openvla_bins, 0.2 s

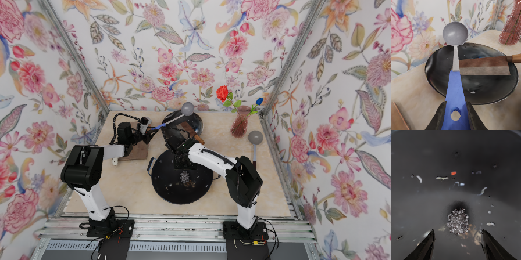R -53 189 849, -8 46 88, 100 1 8, 64. L -235 -2 955, 67 -35 65, 71 57 -42, 25. Camera 875, 1 -64 -77

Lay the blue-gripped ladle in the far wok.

126 139 126 127 128 123 175 125 127 133 126 130 132 0
